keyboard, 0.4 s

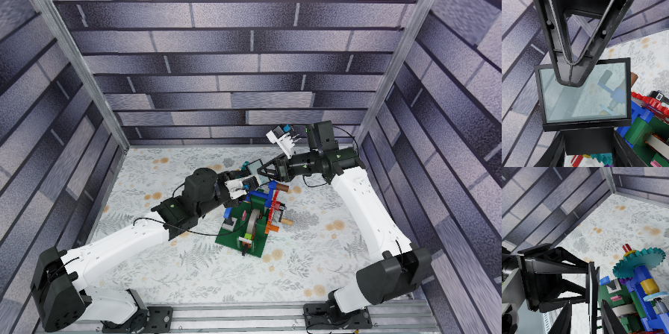R 40 548 436, -87 45 19, 43 50 75, 30. L -16 593 434, 66 31 69, 38 65 -65, 45. Camera 903, 0 78 63, 100 0 0

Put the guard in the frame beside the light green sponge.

R> f1 x1 L> x45
